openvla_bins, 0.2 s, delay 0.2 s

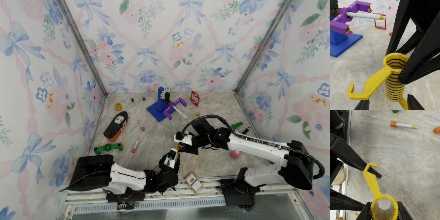R 83 203 737, -72 43 55, 5 -75 66, 29. L 51 243 743, 40 -52 75, 91 33 -26, 45. Camera 859, 1 -62 -78

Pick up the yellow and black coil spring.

128 128 128 128 128 128 0 130 126 133 128 127 128 126
